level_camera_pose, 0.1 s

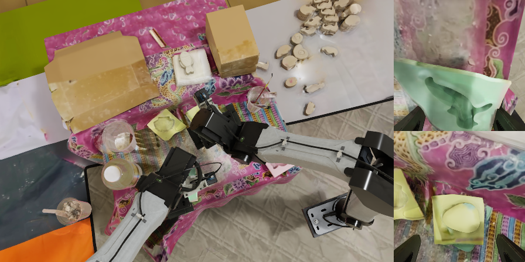R 31 788 234, -28 80 52, 86 -3 51, 92. L -54 822 39, 9 99 5, 32 2 -95, 78. Camera 843, 0 97 25, 100 0 0
R508697309472580552586497551092 L487705260509599505532502405078

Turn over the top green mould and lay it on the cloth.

L487705260509599505532502405074
